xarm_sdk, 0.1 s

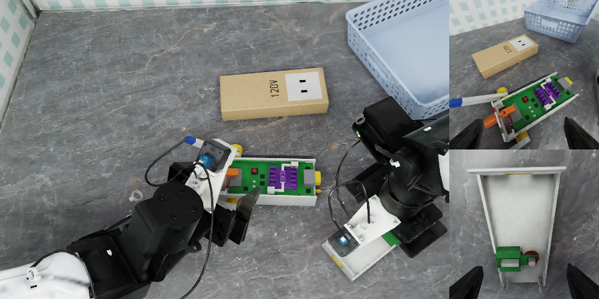R 227 -177 48, 0 0 -100, 79 61 0, 91. L 255 67 123, 77 -43 -47, -49 -87 -1, 87. Camera -1 5 713, 47 11 -88, 6 -99 -9
right.set_servo_cartesian([227.4, -176.6, 48.2, 179.9, 0.1, 127.7])
right.set_gripper_position(834)
left.set_servo_cartesian([255.5, 67.4, 123.2, -178.5, -61.7, -31.0])
left.set_gripper_position(798)

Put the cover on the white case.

right.set_servo_cartesian([226.2, -178.1, 48.4, 180.4, 0.3, 127.7])
right.set_gripper_position(849)
left.set_servo_cartesian([254.5, 68.4, 121.3, -178.0, -61.3, -31.8])
left.set_gripper_position(802)
